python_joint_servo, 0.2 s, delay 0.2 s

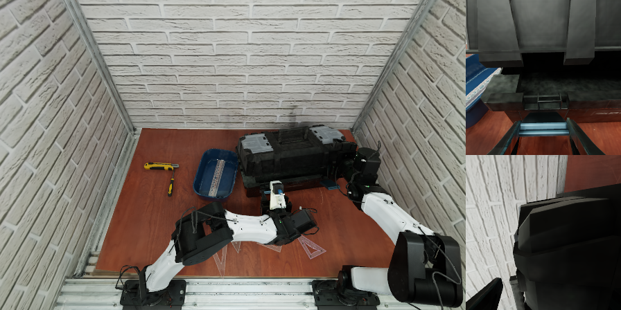R joints -5 76 43 13 -10 88, 422 -317 213, 93 8 -35, -35 -1 -94, 89. L joints -71 125 83 -14 -71 -54, 302 -83 118, 95 13 -28, 14 -99 -1, 48. Camera -118 53 878, 62 0 -78, 0 -100 0
right.servo_j([-0.094, 1.327, 0.744, 0.234, -0.170, 1.537])
right.gripper.move(0.089)
left.servo_j([-1.237, 2.177, 1.444, -0.236, -1.240, -0.936])
left.gripper.move(0.048)

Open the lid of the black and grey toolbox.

right.servo_j([-0.062, 1.398, 1.041, 0.082, -0.137, 1.532])
right.gripper.move(0.088)
left.servo_j([-1.240, 2.182, 1.446, -0.245, -1.237, -0.943])
left.gripper.move(0.044)
